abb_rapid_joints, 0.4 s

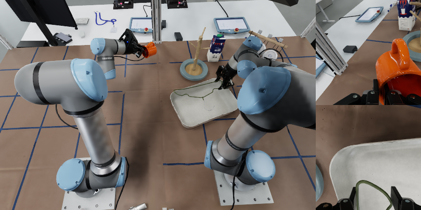R joints 70 -85 119 -121 -78 57, 485 -346 118, 1 22 -98, -97 -22 -6, 53. L joints -88 -114 -107 -5 48 53, 695 91 234, 55 -64 -54, -83 -48 -28, 10. Camera -121 24 940, 51 0 -86, -4 -100 -2
T_ROB_R: MoveAbsJ [70.0,-85.1,119.0,-121.3,-77.8,56.8], vmax, fine, tool0;
T_ROB_R: g_MoveTo 52.8;
T_ROB_L: MoveAbsJ [-87.9,-114.2,-107.3,-4.7,47.9,52.7], vmax, fine, tool0;
T_ROB_L: g_MoveTo 9.7;

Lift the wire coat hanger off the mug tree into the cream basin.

T_ROB_R: MoveAbsJ [69.3,-84.7,119.4,-121.6,-77.9,54.3], vmax, fine, tool0;
T_ROB_R: g_MoveTo 13.4;
T_ROB_L: g_MoveTo 0.2;
